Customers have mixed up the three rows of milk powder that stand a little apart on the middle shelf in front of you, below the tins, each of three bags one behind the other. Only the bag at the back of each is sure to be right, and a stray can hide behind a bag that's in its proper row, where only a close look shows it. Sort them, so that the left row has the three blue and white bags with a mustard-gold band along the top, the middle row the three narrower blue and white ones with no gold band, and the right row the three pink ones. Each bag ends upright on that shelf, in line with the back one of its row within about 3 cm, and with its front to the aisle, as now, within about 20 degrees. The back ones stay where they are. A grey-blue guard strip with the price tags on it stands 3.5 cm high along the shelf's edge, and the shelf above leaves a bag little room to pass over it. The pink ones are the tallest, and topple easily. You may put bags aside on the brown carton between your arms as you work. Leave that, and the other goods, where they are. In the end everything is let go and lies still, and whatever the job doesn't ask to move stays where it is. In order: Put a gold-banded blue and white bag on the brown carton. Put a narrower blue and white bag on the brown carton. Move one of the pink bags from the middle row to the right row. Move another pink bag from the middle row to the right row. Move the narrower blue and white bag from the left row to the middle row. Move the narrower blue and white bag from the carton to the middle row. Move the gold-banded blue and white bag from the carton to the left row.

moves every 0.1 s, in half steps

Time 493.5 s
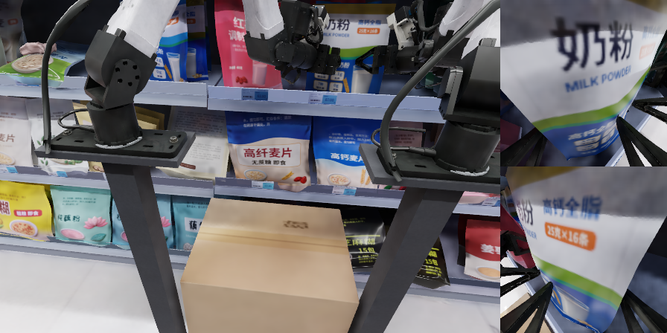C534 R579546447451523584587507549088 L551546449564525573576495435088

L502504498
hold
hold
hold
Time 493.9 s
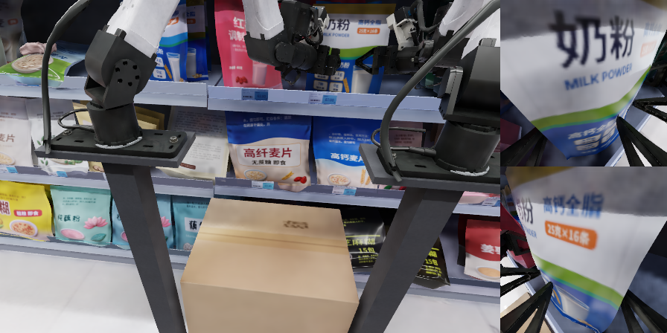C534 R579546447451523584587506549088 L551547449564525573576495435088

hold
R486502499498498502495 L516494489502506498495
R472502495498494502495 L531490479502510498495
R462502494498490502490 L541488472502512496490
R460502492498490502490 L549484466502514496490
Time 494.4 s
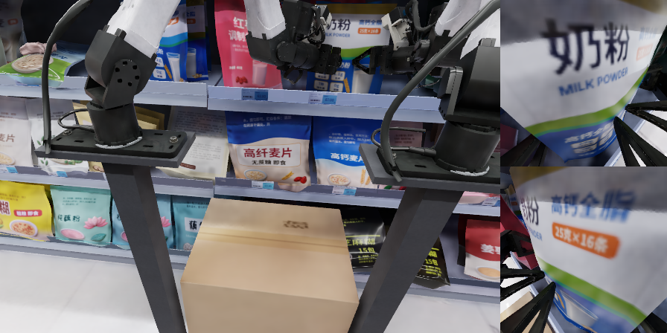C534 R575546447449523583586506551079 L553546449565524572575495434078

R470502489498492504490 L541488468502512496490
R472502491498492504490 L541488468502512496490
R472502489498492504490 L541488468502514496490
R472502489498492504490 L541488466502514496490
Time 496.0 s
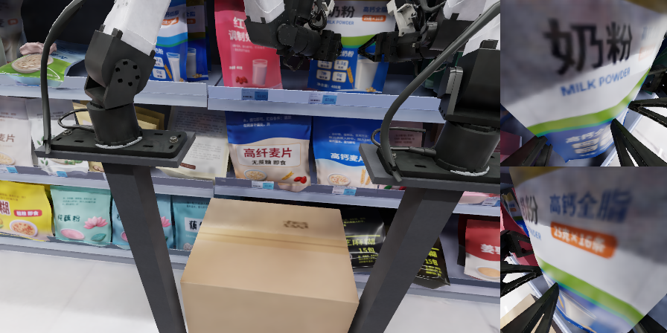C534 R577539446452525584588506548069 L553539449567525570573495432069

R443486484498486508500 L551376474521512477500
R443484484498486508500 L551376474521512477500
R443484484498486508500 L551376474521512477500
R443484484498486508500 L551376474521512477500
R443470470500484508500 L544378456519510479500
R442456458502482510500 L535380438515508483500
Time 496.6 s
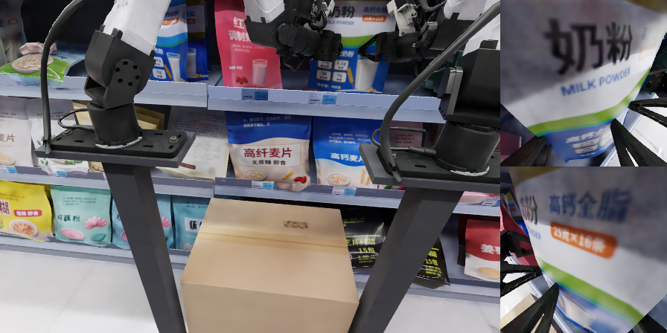C534 R577538445453525585588507547069 L553538448568525569572495431069

R439452437504480508500 L528374417517508479500
R436454421508478508500 L524374401519506475500
R438466407508478508500 L521386391517506475500
R439476399506478508500 L517394389515504475500
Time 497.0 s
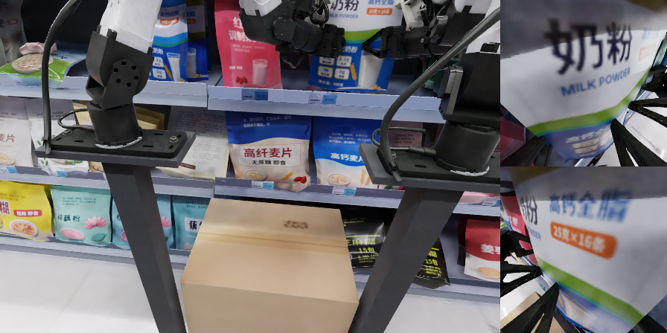C534 R575534436452523585588505548069 L552534438567523570573496431069

R439482385504480508500 L511400379513504475500
R440486374504480508500 L504404374513504473500
R427534383476480511500 L497452384487506479500
R413582398449480516500 L494498402459510484500
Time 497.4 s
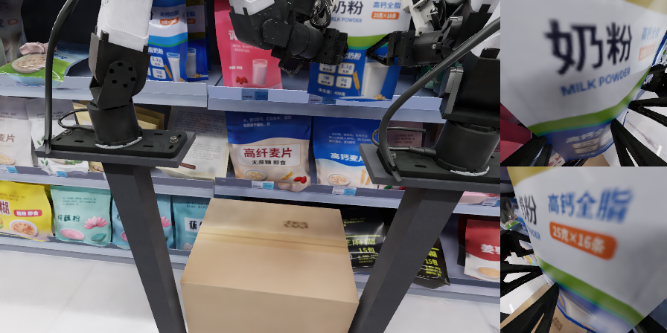C534 R571538419451529582587512547069 L548537422567529569573494432069

R410620408431482519500 L487546425441508487500
R410632410427482517500 L487568438435506485500
R419630423431484517500 L493576442435504483500
R427628435433486517500 L500582444433504483500
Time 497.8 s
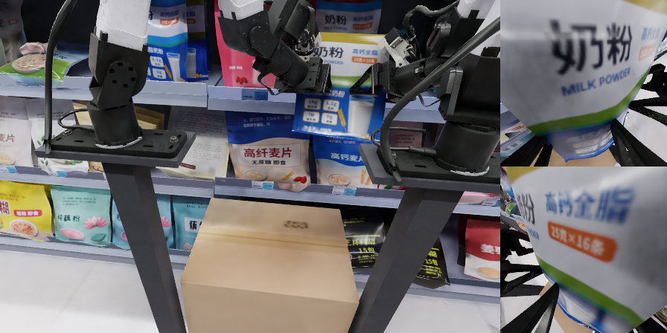C534 R563559409447555565585535540068 L539558412563557553575475439069

R435630439437488515500 L522574455437506477500
R439630439441490515500 L542562464443506470500
R444638420435492517500 L548568460443508470500
R448638410429494517500 L554570458443508470500
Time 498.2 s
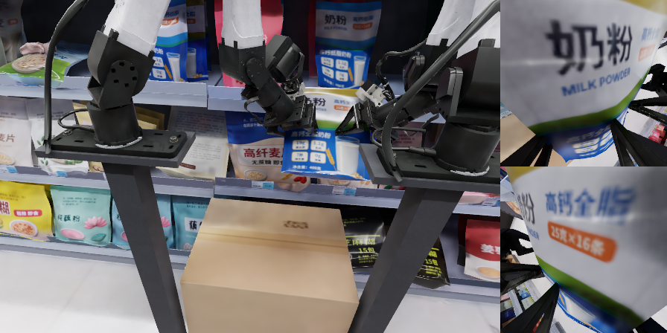C534 R557584400443572540582551526068 L533583403560574530577457453069

R454634406429496515500 L560570455441510471500
R460630406429498515500 L564574453439510471500
R466626399429500513500 L566574449437510473500
R467622395428500511500 L566576445435508473500
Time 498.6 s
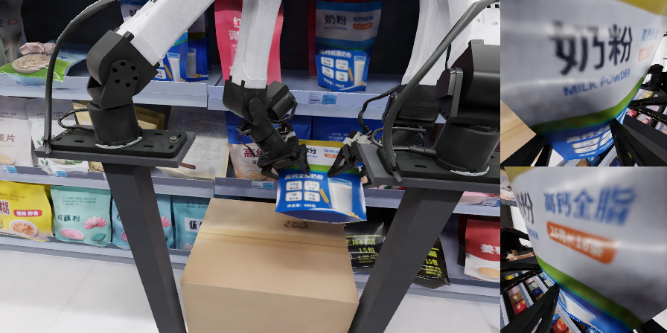C534 R554608388440579511580560506068 L530608391557582501578445471069

R470616399430502511500 L566570449437508473500
R472614401432502509500 L566570451439506473500
R476596419450502508500 L575546467457506470500
R479580435464502506500 L581526482473506467500
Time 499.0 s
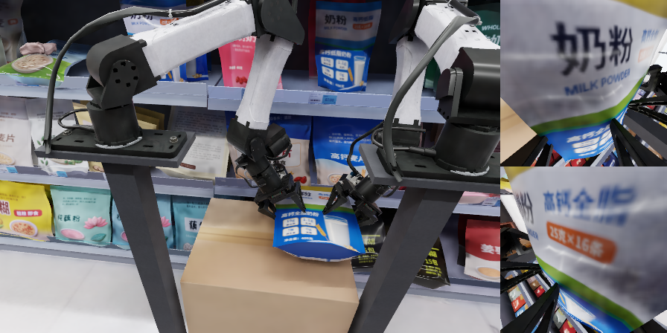C534 R553629377438578487579560488068 L529629381557579477579440489068

R482560457480502505500 L584502500489506466500
R485550471490502502500 L586490508497506468500
R485526475492502502500 L587466512499506468500
R485508475492502504500 L587450514501506470500
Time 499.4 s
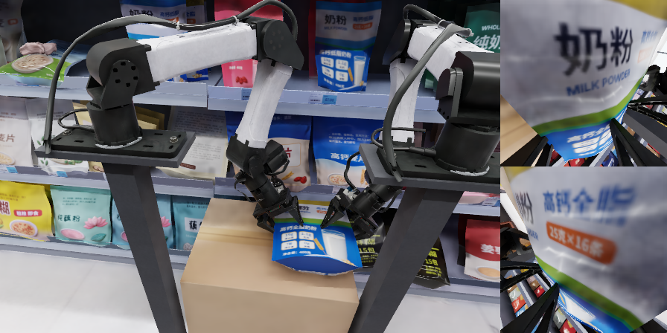C534 R552638375438577485579560486068 L528637379557578474579439491068

R485498479492502504500 L587440516501506470505
R485496479492502504500 L587438518501506470500
R485496479492502504500 L587438518501506470500
R485496479492502504500 L587438516499506468500
R485496479492502504500 L587436516499506468500
R485496479492502504500 L587436516499506470500
R485496477492502504500 L587436516499506470500
R485496477492502504500 L587436516499506468500
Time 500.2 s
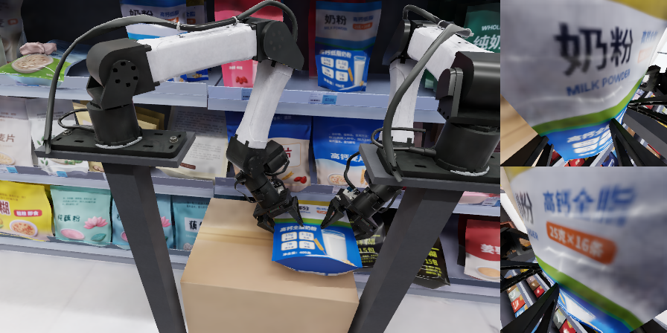C534 R552638375439578485579560486068 L529638379557578475579439491067

R493482474490504502522 L559440519495502478523
R503470472490504500522 L533444521491498486523
R517468475492504496512 L495460514490494498512
R531468487496504492500 L454480506489490513500
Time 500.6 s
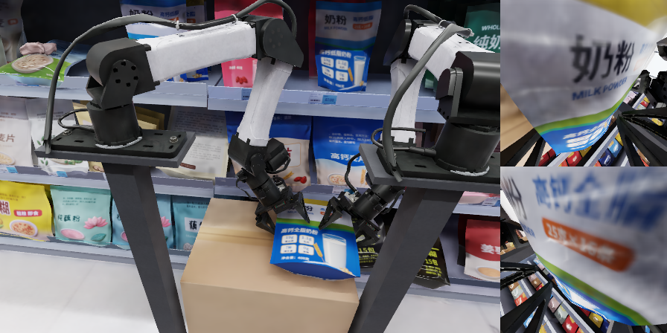C534 R553636371439577482579559483089 L529636379558577472579439495089

R546456510502504496500 L442464507490492508500
R555442522504504502500 L446444508494498502500
R549420524514500501500 L465416518506500498500
R537408524522496497500 L483396527518502493500
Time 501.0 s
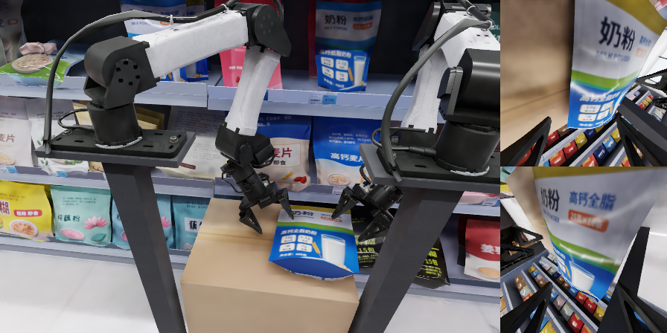C534 R560627373438577485578559480089 L519631379554579470582443500089

R519390525530496497500 L501380528526504493500
R507382528532498499500 L507374528530504493500
R506376540546500498500 L510366544544504496500
R508372556558502497500 L510362556558502495500
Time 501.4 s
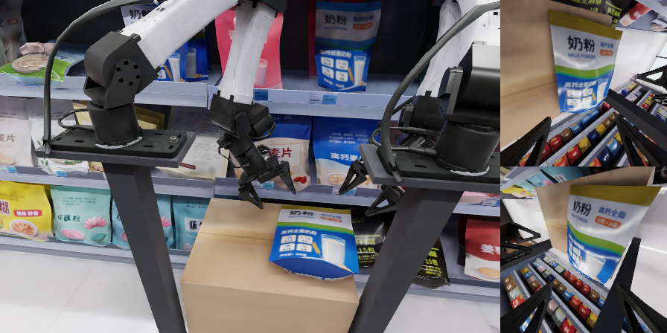C534 R561609377440580497580560493089 L519612383557580481580441490089

R511372570568500499500 L513362573572502497500
R511374576574500499500 L510366580580500500500
R513370577578498499500 L510362582584498500500
R515362571578496499500 L512356582586496500500
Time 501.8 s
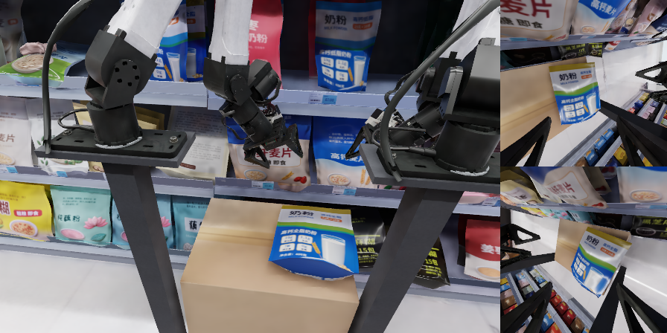C534 R564589389443577528582555516089 L523590395560579512578447467089

R519354565574496497500 L511354576582496500500
R523348559572496497500 L511352570578496501500
R525346557572496495500 L525342571578494501500
R526348555576498493500 L537334572580492498500
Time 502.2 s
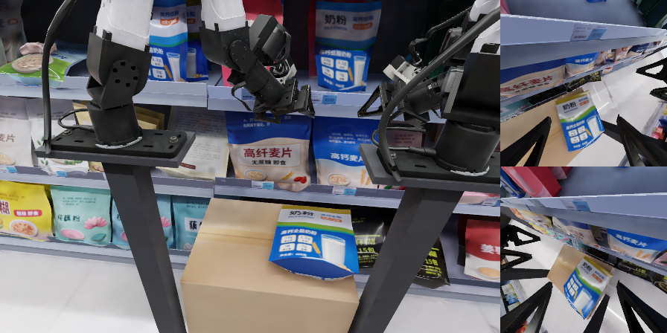C534 R570565402447563556585539536089 L529567406563567541576461447089

R522364547574500493500 L551350566582482502500
R520378539570502495500 L563362565582474502500
R513404529560504499500 L565380559580462502500
R509420524554506504500 L561390561576454503500
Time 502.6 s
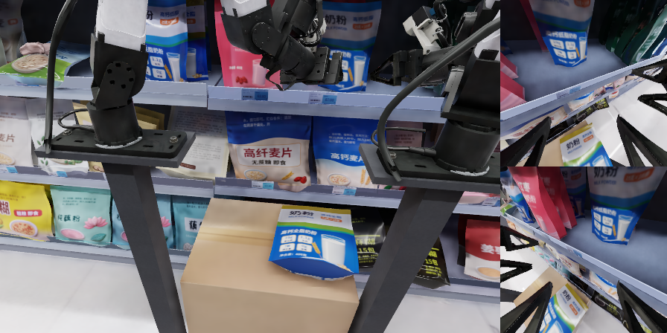C534 R576544413453537580588508547089 L545546414561541568578481441089

R508444554536506508500 L540430592556456506500
R512470588519506515500 L521454623542462508500
R515494617501506518500 L504474644526474507500
R524496635497508512500 L496486648514484505500
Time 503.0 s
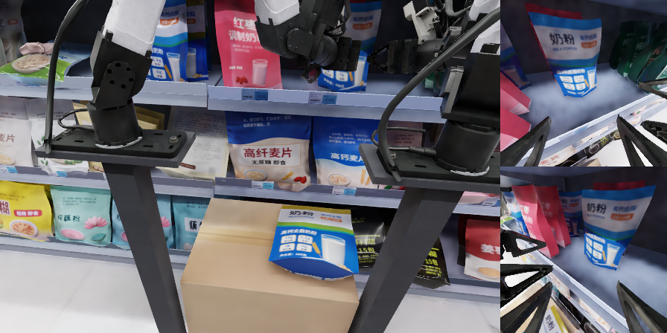C534 R577539428452524585587503549089 L552539433548526584587494452089

R523498611496510508500 L495494616506492504500
R522498585498510506500 L506498580
R514502545496508506500 L510498538
R511500524496506504500 L507500514
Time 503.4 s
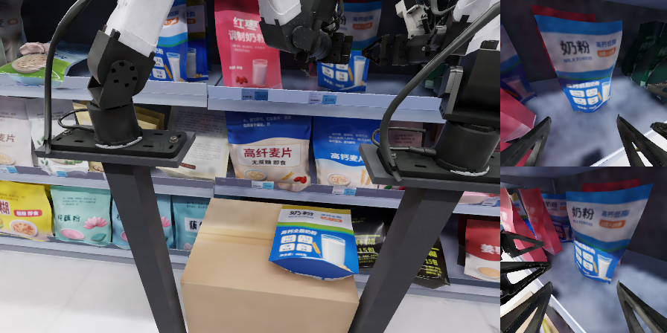C534 R579539440453523585588505547089 L552539446546525585589496454089

R508500510496506504500 L500498506
R508498506 L496500504
R506498506 L496500506
R506498506 L494500506
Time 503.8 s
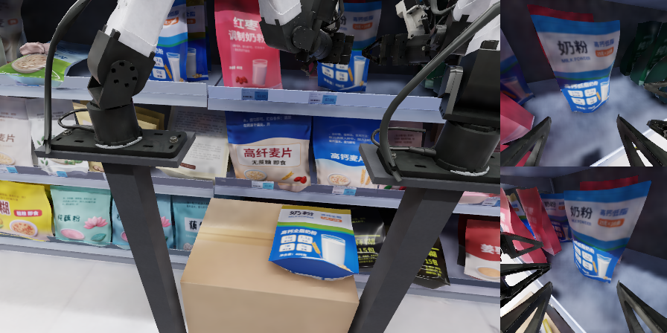C534 R580539441454524585588506546089 L553539446547525585588496453089

R506498506 L494498506
R504498504 L496498504
hold
hold
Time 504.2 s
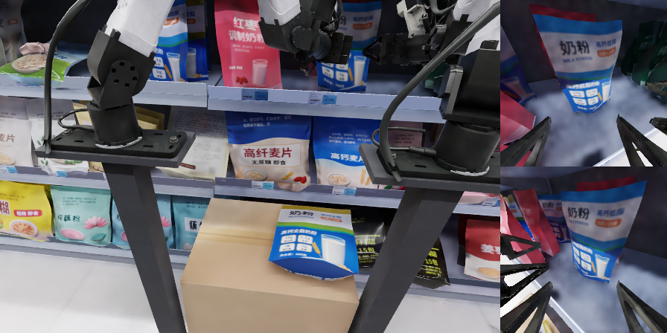C534 R580539441455524586589507545089 L552539447546525585588496453089

hold
R503506522502498498495 L503506522500500500495
R506514546502498498495 L506514544502500500495
R511524576502496496492 L509526574502500502493
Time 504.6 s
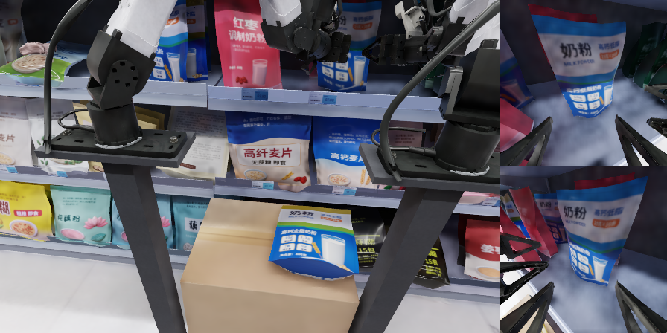C534 R581540447454523586589507546083 L553540452546524586589496454084

R514530591502496496495 L512538590500500504495
R516532597504496496500 L516538593
R514534595504496494500 L518534591
R501526564502492496500 L519522559502512500500
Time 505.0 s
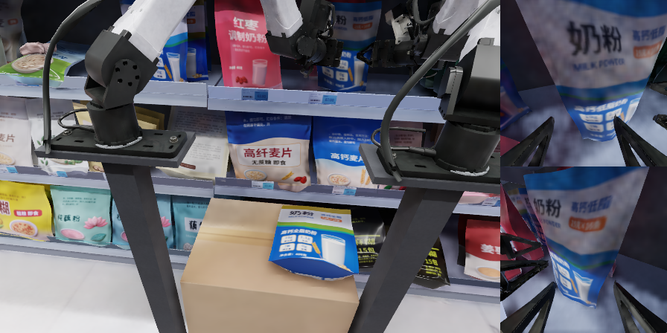C534 R584546463452523585588505548080 L554546468544525586589497455080

R488512537502488498500 L519512531502520500500
R483502517502488498500 L522506507500526500500
R480500511502488498500 L524502501500528500500
R482502507502488498500 L522502499500528500500
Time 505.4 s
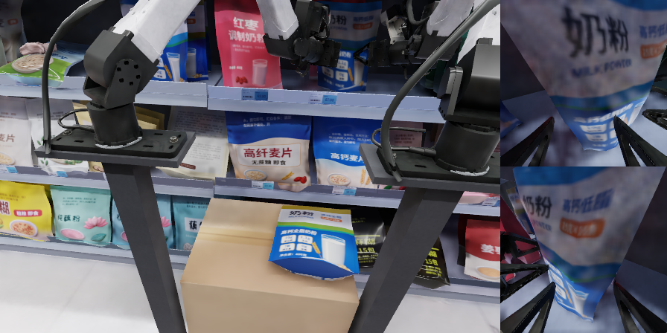C534 R582546468450522584586505550080 L556547471553524581584497446080

R484506507500490498500 L520504499500528502500
R486506509500490498500 L520506499500528502500
R486504509500490498500 L522506497498528502500
R486504509500490498500 L520506497498526500500
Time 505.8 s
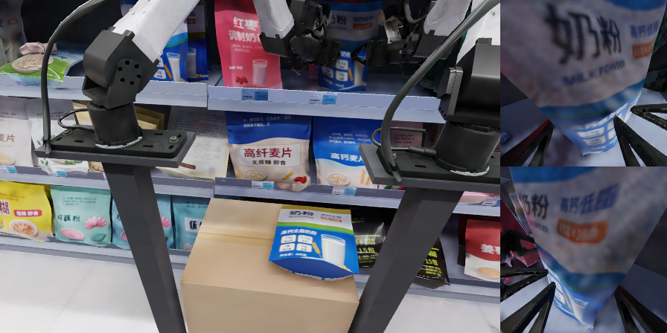C534 R581546470448523582585505552080 L558547472562525574577497436080

R488504507500490500500 L520506497498524500500
R488504503500492500500 L514508495500518500500
R490504498500492500500 L510508494500512500500
R492504496500494498500 L508508494500508500500
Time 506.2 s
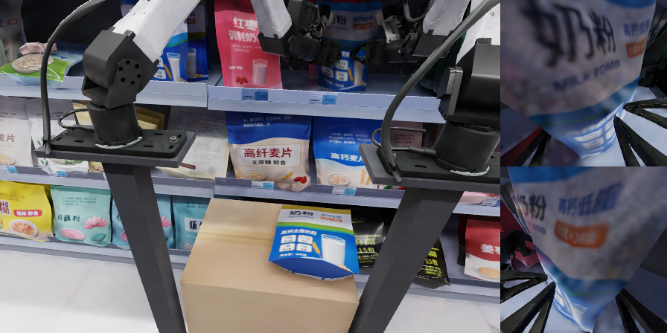C534 R581546471447523582585506553080 L560547472568525569572497431080

R492504496 L506506496
R492504496 L504504498
R492504496 L502502498
R494502496
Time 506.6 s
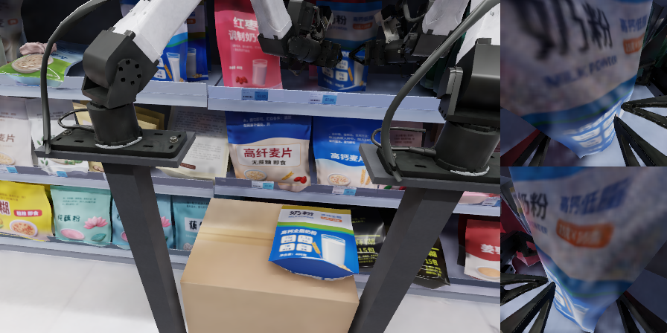C534 R580547471446524581584505554080 L560548472569525568571497429080

R496502498
hold
hold
hold
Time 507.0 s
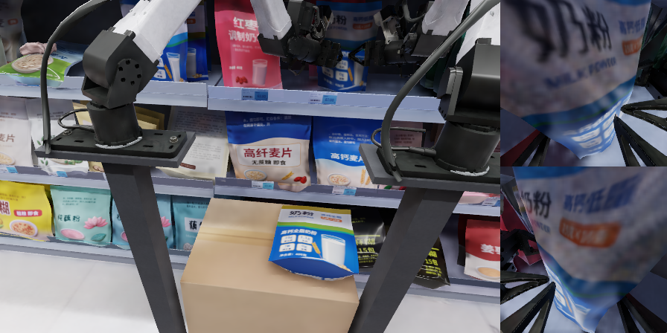C534 R580547471445524580583505555080 L560548472569525568571497429080

hold
R480500499500496502495 L519496487500504500495
R460500498500490502495 L537492472500508500495
R446500494500488504490 L552488462502512498490
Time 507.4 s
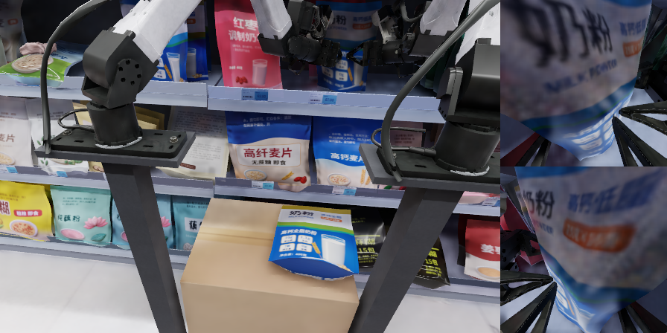C534 R578547471444524580582505556075 L560547472569524568571497429075

R440500493500486504490 L564486451502514498490
R442502493500486504490 L562488453502514498490
R444502490500486502490 L560488453502514498490
R444502490500484502490 L560488451500514498490
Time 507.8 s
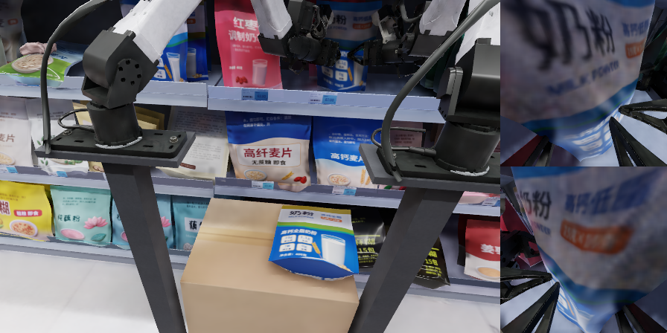C534 R578547471445524580583505556067 L560547472569524568571497430066

R444502490500484502490 L560490451500516498490
R441502489500484502490 L560488451502516498490
R441502489500484502490 L560488451502516500490
R441502489500484502495 L560490451502514500495
